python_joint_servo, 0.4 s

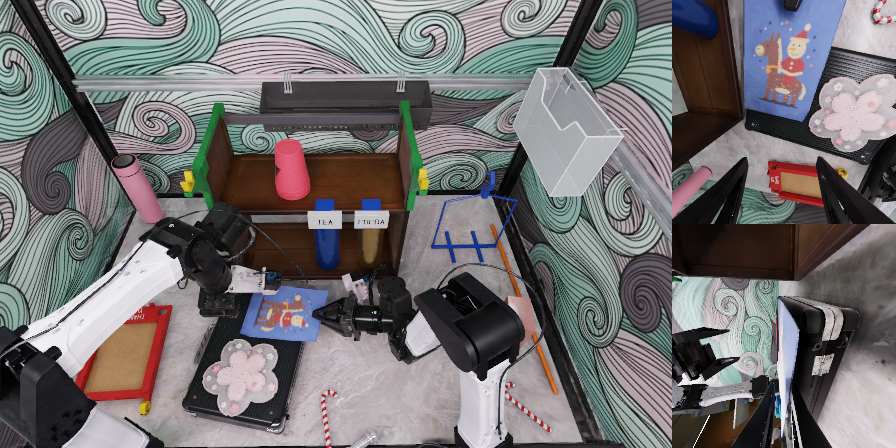R joints 28 112 31 61 -52 73, 283 -14 91, 17 96 -21, -2 -21 -98, 18. L joints -29 89 81 -71 -1 61, 275 158 190, 18 -7 -98, -98 -2 -18, 71. Camera -127 -54 880, 65 0 -76, -1 -100 -1
right.servo_j([0.486, 1.961, 0.545, 1.060, -0.907, 1.283])
right.gripper.move(0.018)
left.servo_j([-0.502, 1.553, 1.413, -1.243, -0.019, 1.059])
left.gripper.move(0.071)

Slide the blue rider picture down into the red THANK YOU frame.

right.servo_j([0.490, 1.943, 0.563, 1.024, -0.906, 1.298])
right.gripper.move(0.017)
left.servo_j([-0.500, 1.552, 1.407, -1.245, -0.032, 1.059])
